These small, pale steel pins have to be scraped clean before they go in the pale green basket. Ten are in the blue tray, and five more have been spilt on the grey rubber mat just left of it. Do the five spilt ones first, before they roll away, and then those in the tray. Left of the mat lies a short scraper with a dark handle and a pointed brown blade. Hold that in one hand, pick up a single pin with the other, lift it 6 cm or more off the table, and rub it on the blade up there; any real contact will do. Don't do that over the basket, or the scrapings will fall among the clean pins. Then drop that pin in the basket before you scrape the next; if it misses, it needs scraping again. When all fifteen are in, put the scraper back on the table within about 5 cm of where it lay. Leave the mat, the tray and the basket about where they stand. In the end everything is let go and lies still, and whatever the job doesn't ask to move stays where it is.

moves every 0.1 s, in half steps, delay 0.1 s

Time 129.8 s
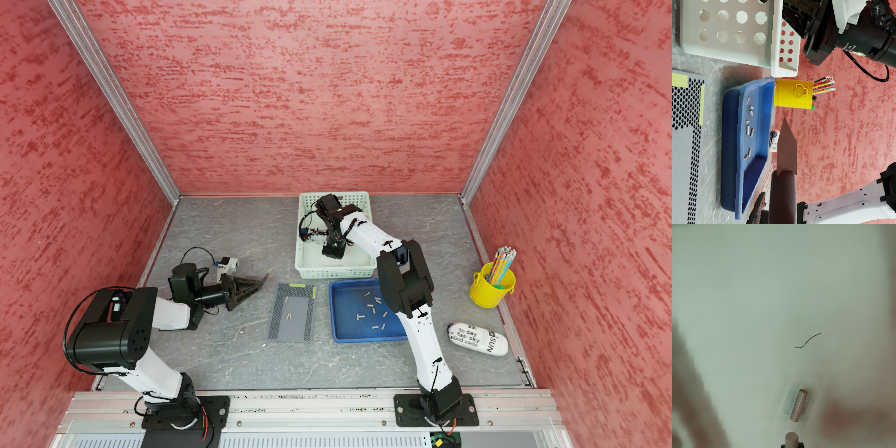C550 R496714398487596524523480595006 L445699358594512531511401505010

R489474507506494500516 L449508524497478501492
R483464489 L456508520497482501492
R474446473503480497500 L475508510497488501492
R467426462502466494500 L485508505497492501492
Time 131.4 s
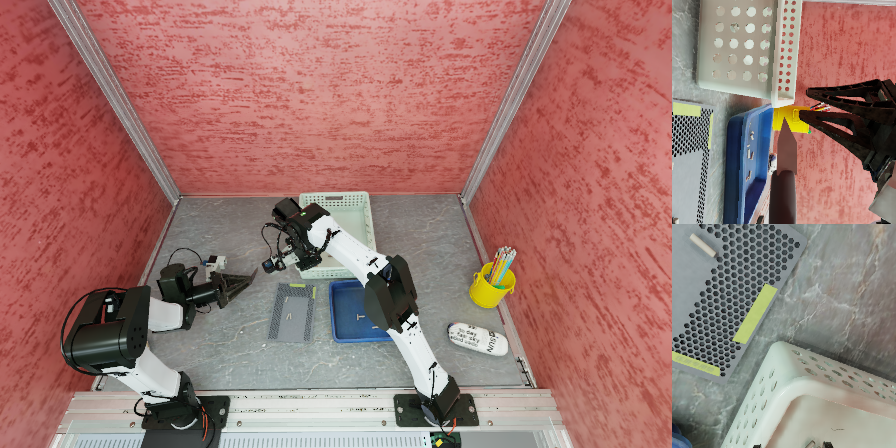C550 R472696374486598517449479584025 L438698361591511540510401505010

R473524439500446489500 L491514501495494502492
R478538449501446492500 L491514501495494502492
R480544461503446492500 L491514501495494502492
R481542470504450495500 L491512501496494501492
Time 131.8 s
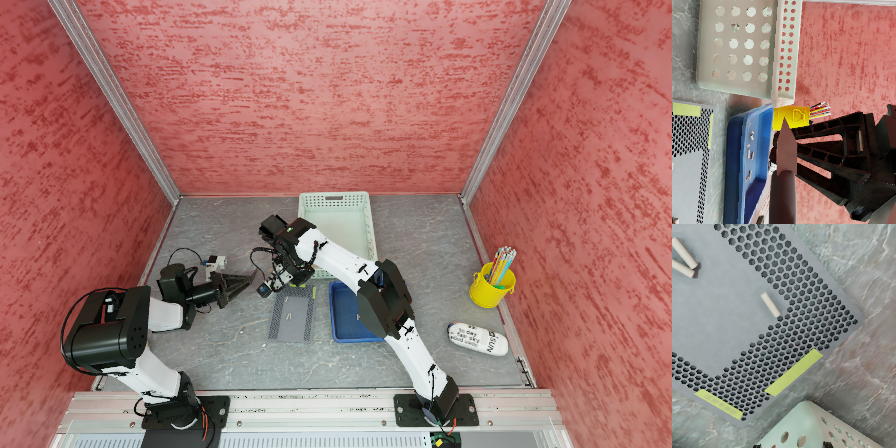C550 R467704364490599511428485568025 L438698361591512540510401505010

R481520482504460499500 L491512501496494501492
R482518491506462500500 L491512501496494501492
R482520498506462500500 L491512501496494501492
R488524498504464499500 L491512501496494501492
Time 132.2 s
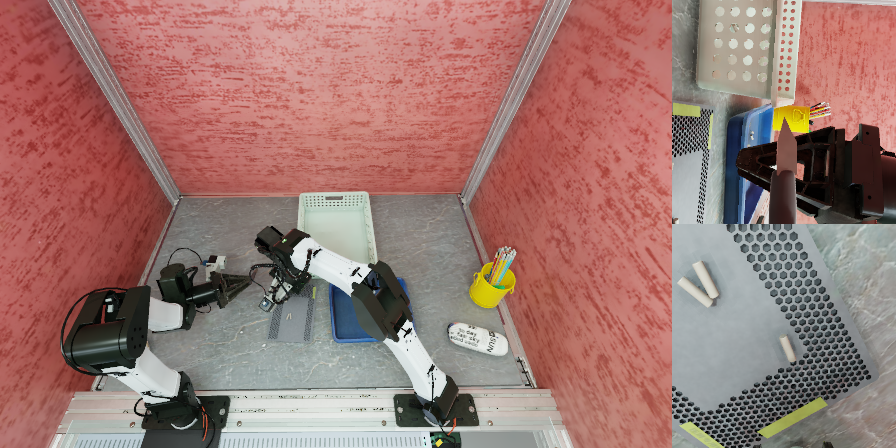C550 R464709362488599512416484552025 L438698361591511540510401505010

R489526494503466497500 L491514501495494502492
R492530493501470496500 L491514501493494502492
R493530491499474496500 L491514501493494502492
R497530490498480495500 L491512501496494501492
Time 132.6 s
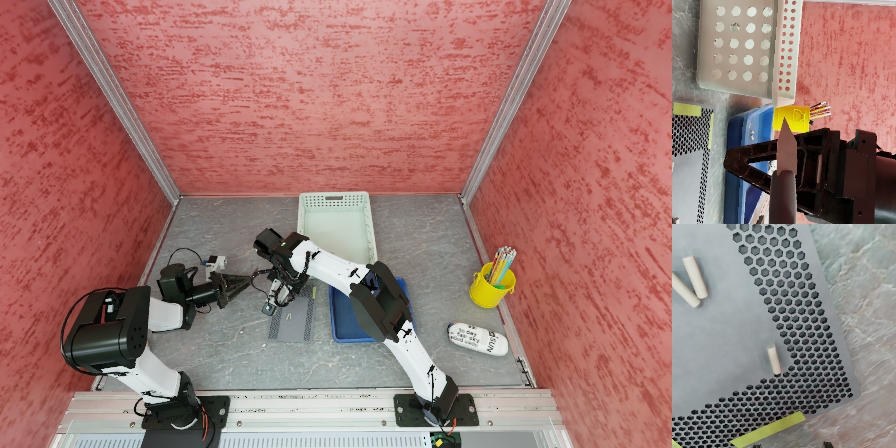C550 R462710362486598514410481539025 L438698361591512540510401505010

R499534491496480494500 L492510504497494501492
R500536489496480492500 L492510504497494501492
R498538489496478492500 L491512501496494501492
R500534487496482492500 L491512501496494501492
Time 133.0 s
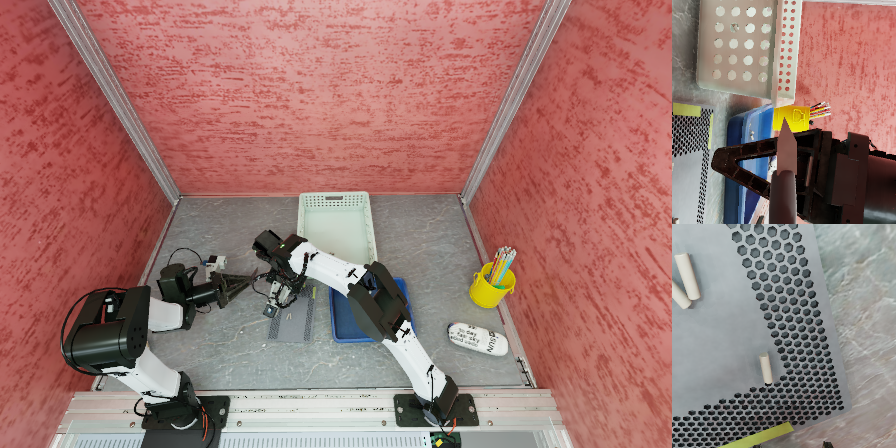C550 R461712363485598515407481532025 L438698361591512540510401505010

R503528486496488494500 L491512501496494501492
R507524488496492494500 L491514501496494501492
R509520488494494493500 L491514501493494502492
R508516490493494495500 L491514501493494502492
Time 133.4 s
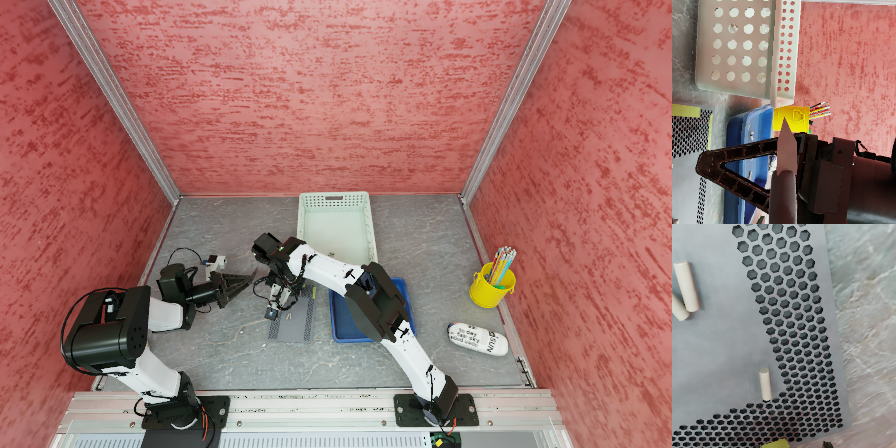C550 R460714362485598515406481528025 L438698361591511540510401504010

R508516490495494496500 L491514501493494502492
R508516490493496495500 L491512501496494501492
R508516490493496495500 L493510502497494501492
R508514490493496495500 L493510502497494501492
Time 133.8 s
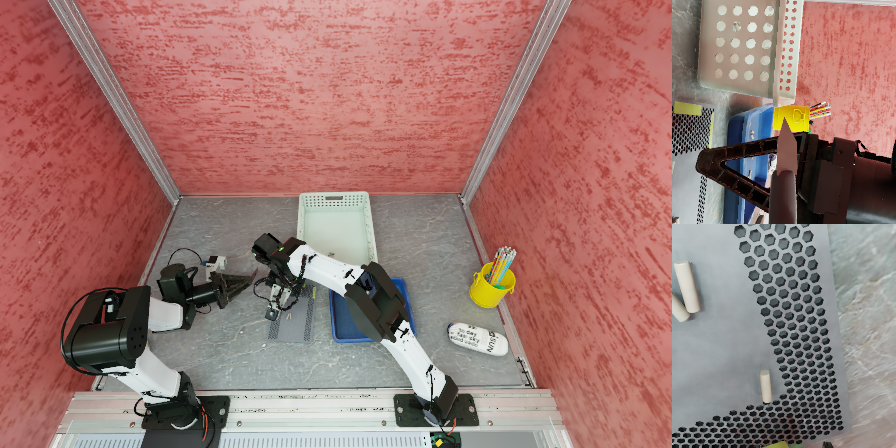C550 R460715362485598515406481527025 L438698361591512540510401506010

R508514490493496495500 L491512501496494501492
R508514490493496495500 L491512501496494501492
R508514490493496495500 L491514501495494502492
R506512489495496496500 L491514501493494502492
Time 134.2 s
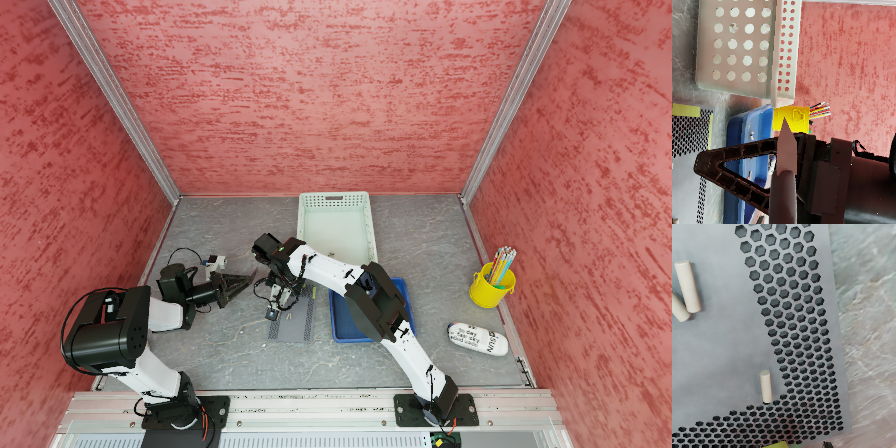C550 R460715362485598515405481527025 L438698361591511540510401505010

R505510491495498496500 L491514501493494502492
R505506493 L493512502496494501492
R505504493 L493510502497494501492
R502502494 L492510504497494501492
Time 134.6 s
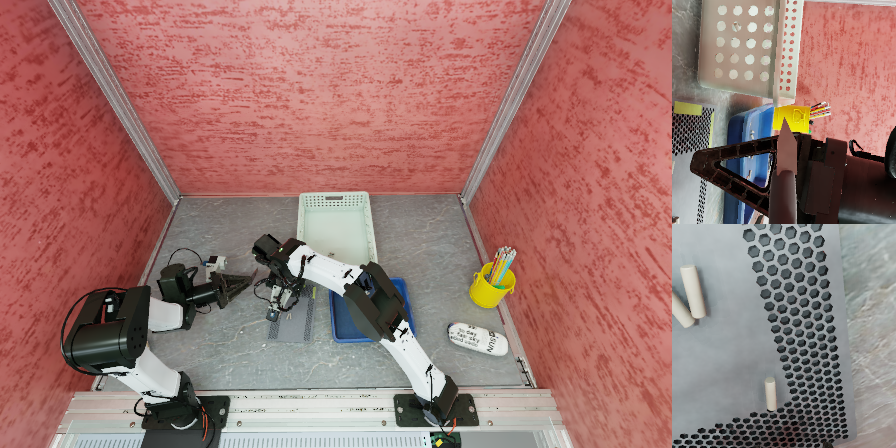C550 R460716362486598514405482526025 L438698361591512540510401505010

R502500494 L491512501496494501492
R502498494 L491514501495494502492
R501498496 L491514501495494502492
R501498496 L491514501495494502492
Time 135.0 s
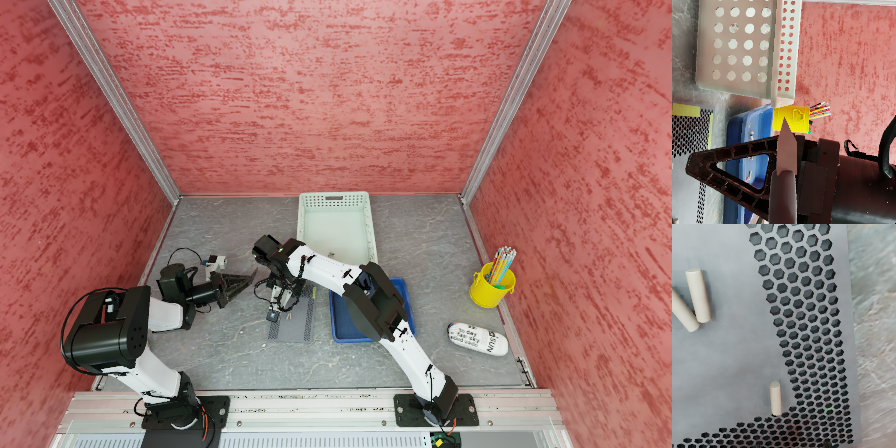C550 R461717362486598513405483526025 L438698361591511540510401505010

R501498496 L491512501496494501492
R501498496 L493512502496494501492
R499498496 L493510502496496501492
R501498496 L496510501496496501492
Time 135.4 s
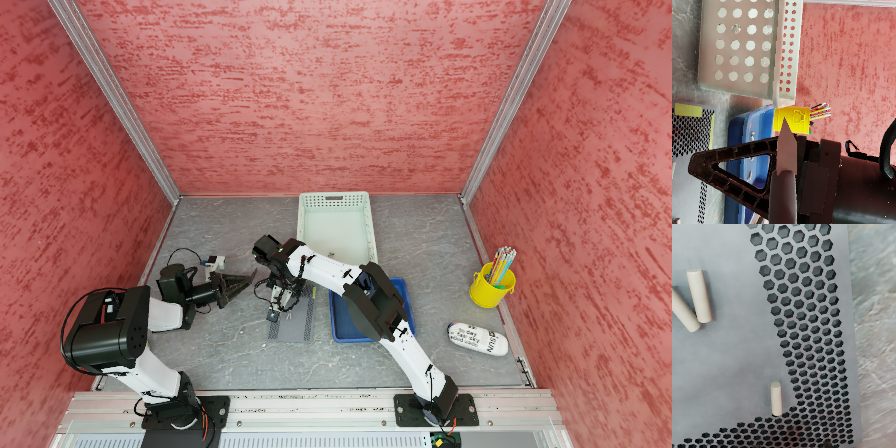C550 R461717361486598513405483526025 L438698361591512540510401505010

L496512501496496501492
L496512501496496501492
L496512501496496501492
L496512501496496501492
L496512501496496501492
L496510501496496501492
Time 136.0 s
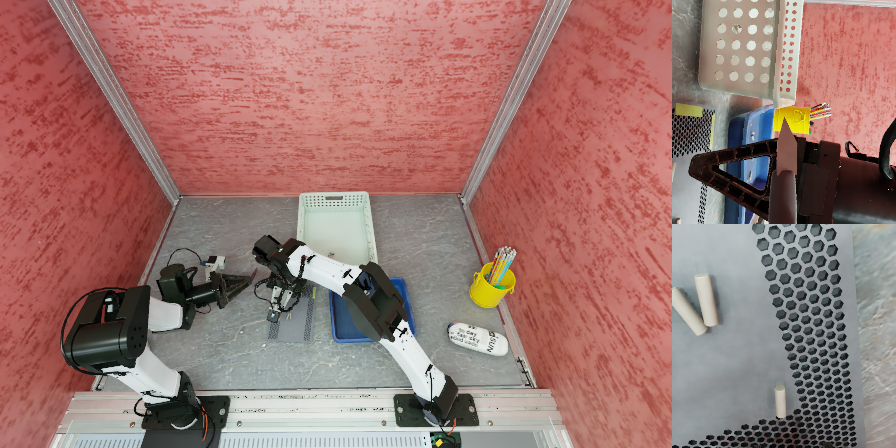C550 R461717361487598512405484526025 L438699361591512540510401506010

R497496501 L495506502
R497496501 L495504502
L497504501
L497504501
